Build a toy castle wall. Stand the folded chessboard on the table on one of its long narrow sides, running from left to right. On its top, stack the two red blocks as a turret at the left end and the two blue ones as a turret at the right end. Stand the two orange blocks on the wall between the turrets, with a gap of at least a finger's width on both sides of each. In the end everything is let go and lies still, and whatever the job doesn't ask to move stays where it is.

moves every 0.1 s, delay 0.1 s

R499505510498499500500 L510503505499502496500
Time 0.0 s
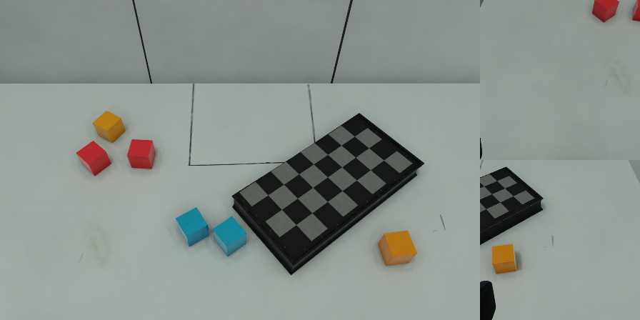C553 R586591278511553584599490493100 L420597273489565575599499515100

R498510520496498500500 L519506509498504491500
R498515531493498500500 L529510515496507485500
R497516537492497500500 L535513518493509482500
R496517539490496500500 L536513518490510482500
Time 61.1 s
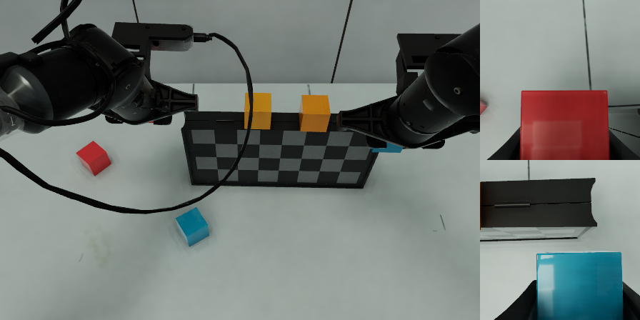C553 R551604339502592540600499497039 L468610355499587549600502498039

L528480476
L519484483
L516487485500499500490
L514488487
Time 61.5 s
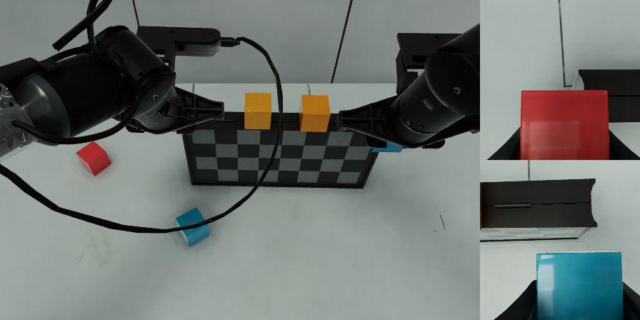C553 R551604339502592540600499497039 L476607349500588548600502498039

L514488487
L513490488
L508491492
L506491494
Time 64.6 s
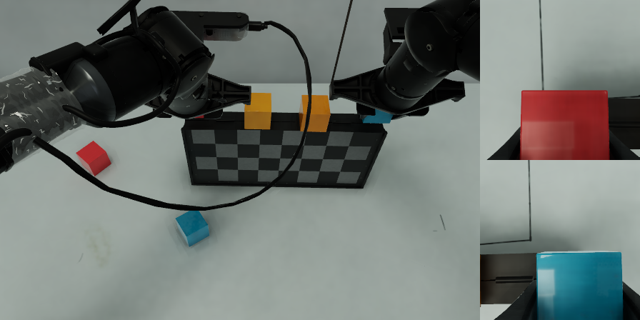C553 R551606355502591541600499497039 L484606355500587549600501498039

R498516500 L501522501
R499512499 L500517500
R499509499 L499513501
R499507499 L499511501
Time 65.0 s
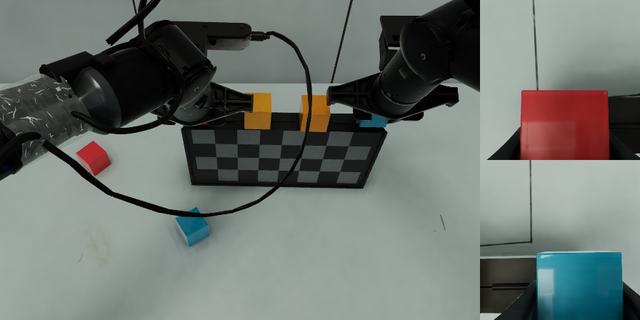C553 R551609355501591541600500498039 L485609355501587549600501497039

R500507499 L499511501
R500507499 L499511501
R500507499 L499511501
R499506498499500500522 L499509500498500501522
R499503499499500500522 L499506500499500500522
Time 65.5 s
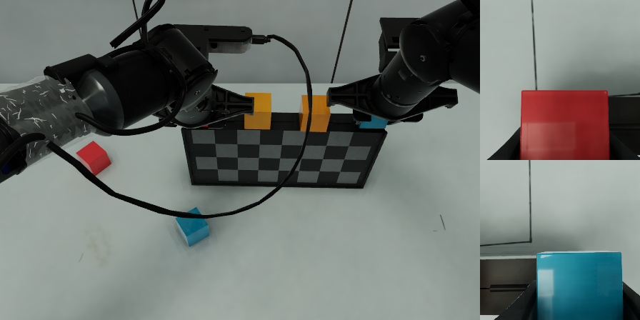C553 R551610355501592540600500497045 L485611355501588548600501497045

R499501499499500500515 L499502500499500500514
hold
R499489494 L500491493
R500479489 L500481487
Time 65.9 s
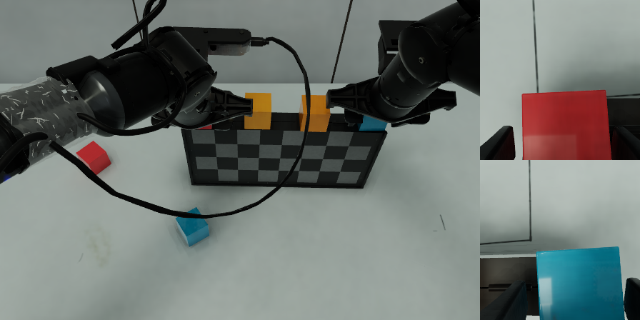C553 R551610354501592539600500497060 L485611355500588548600501497059

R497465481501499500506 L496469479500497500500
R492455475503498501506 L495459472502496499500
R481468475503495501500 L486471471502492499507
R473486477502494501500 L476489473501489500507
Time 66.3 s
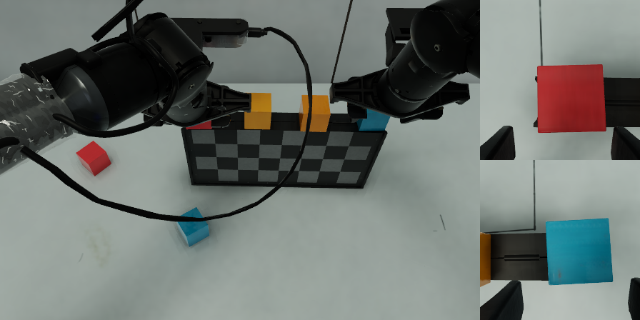C553 R548600348500591541600500500065 L483602348500587549600500501062

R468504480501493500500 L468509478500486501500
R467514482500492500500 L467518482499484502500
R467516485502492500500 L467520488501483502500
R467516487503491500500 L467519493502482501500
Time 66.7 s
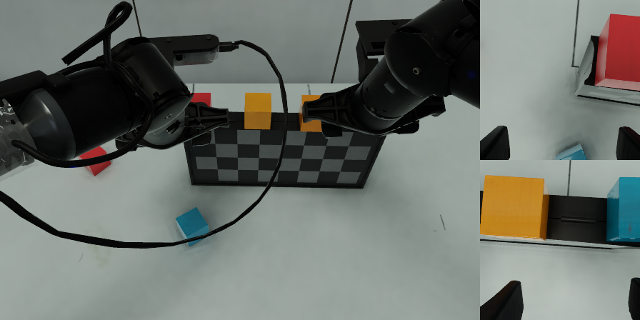C553 R537603341495592540600502509065 L473608341489588545598503518065

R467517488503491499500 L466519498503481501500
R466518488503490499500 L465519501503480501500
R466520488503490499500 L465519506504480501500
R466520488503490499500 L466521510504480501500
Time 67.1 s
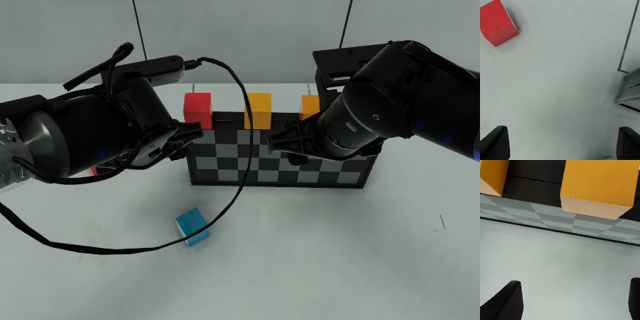C553 R525610336490591541598501521065 L462615340478587544592503539065

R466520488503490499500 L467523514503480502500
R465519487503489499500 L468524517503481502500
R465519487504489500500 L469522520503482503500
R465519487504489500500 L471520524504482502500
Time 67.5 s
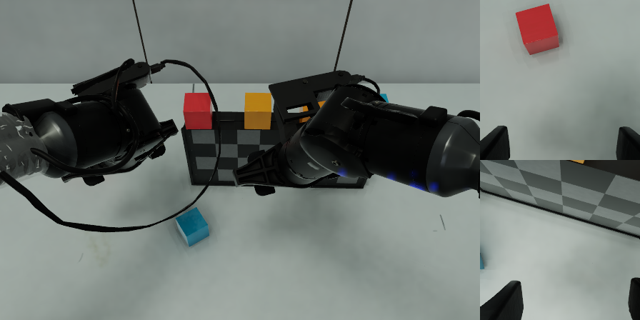C553 R514616331485590542595501532065 L451624345467586540581504558065

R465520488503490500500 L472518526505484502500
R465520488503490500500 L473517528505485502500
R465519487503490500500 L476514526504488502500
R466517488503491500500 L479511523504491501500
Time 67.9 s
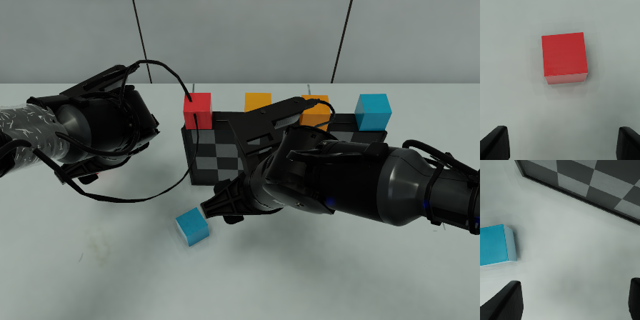C553 R502624327480589542590500543065 L442632352459584536570503572065

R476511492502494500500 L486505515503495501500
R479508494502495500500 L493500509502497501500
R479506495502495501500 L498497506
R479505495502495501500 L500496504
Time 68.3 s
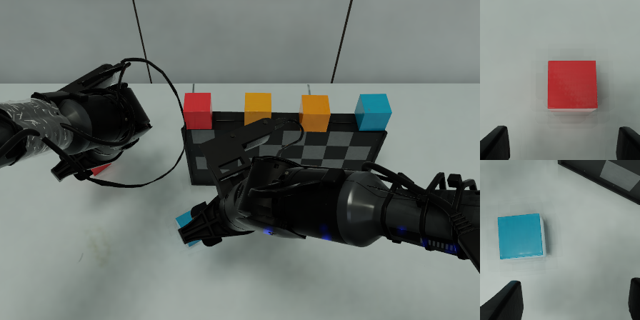C553 R495629323478589540587499549065 L439634355458583535566502575065

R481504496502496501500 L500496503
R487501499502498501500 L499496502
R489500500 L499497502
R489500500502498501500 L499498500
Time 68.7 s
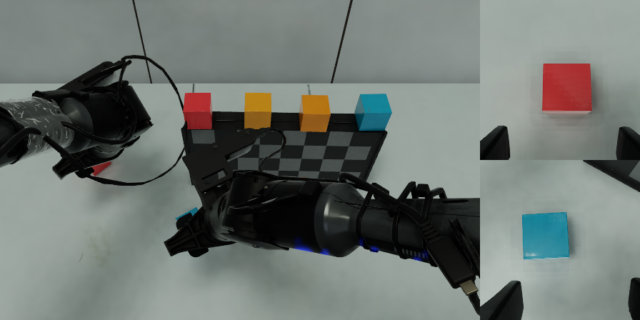C553 R491631322477589540586500551065 L439634356457583536566502575065

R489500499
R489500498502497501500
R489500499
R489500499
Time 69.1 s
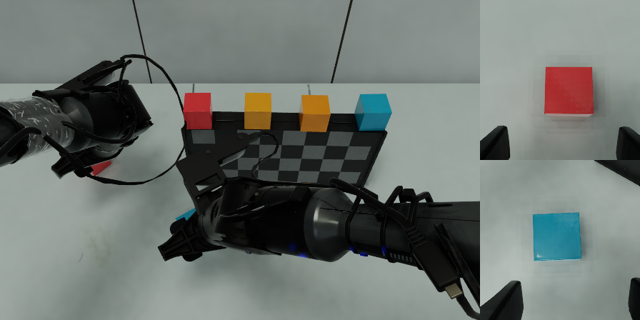C553 R489633320476589540585500553065 L438633356456583535566502575065

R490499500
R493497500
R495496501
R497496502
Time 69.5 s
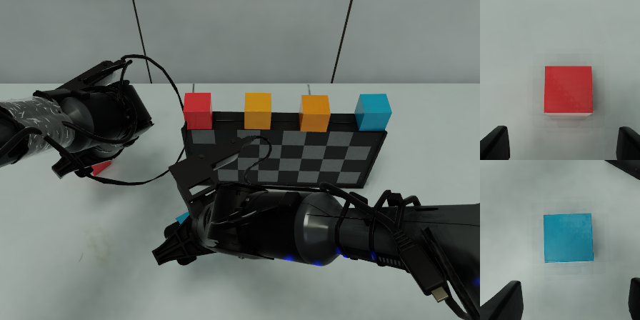C553 R487633320475588540585500553065 L438633356457583535566502575065

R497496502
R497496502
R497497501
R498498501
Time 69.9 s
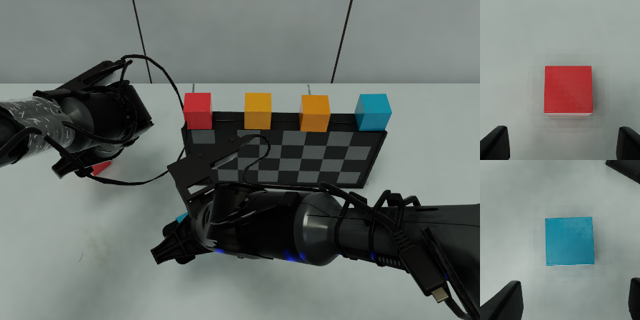C553 R487633320475588541585500553065 L438633356457583535566502575065

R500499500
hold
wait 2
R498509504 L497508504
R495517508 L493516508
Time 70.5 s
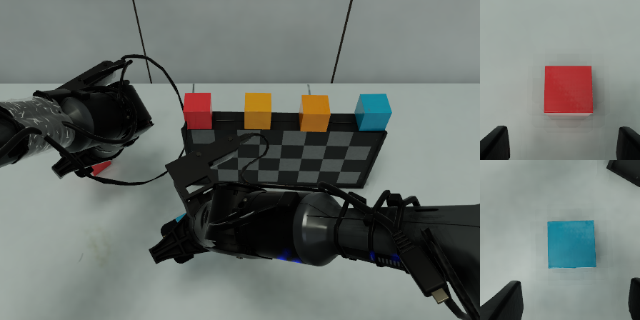C553 R486633321475588541584500554065 L438634356456583535566502575065

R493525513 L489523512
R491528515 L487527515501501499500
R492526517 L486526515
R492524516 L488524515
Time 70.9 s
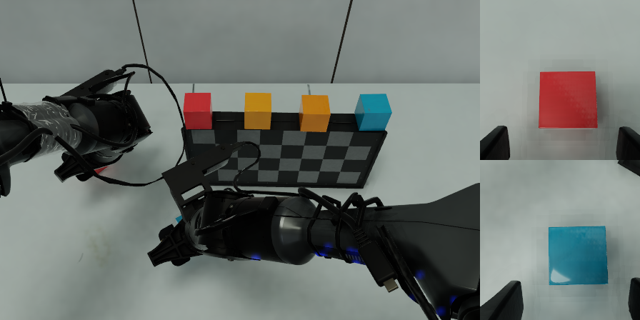C553 R484642324475588540584499554065 L435642359456583535566503575065

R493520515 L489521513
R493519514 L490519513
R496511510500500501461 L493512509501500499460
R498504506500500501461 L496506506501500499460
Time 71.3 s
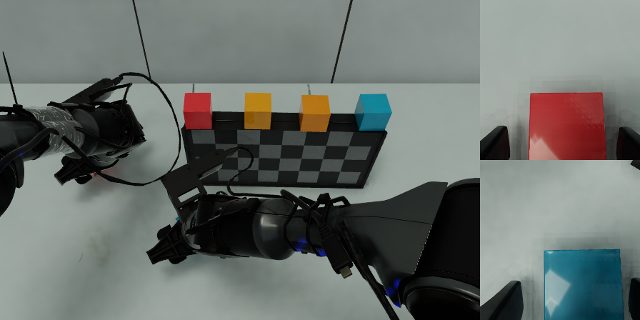C553 R481649327475588540584499554052 L432648362456583535566503575051

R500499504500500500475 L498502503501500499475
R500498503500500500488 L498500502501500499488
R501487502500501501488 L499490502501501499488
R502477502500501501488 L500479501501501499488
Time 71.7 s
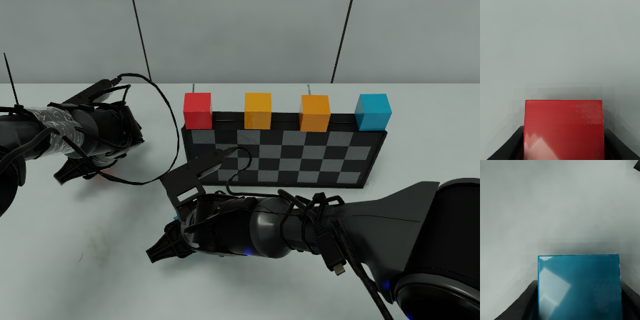C553 R481649328475588540584499555039 L432649363456582536566503575039

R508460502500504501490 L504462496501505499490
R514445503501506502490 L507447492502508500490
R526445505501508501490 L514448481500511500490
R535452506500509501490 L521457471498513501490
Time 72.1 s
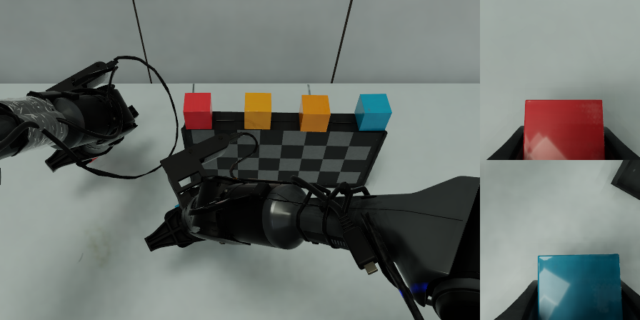C553 R484635329475587542586500551039 L433634363460581542572499570039

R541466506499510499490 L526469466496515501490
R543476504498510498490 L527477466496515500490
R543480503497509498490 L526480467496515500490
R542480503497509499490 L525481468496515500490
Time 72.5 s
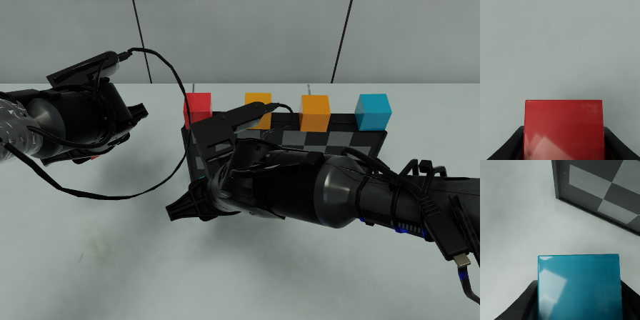C553 R496625331480587545591500541039 L442625354467582546582501557039

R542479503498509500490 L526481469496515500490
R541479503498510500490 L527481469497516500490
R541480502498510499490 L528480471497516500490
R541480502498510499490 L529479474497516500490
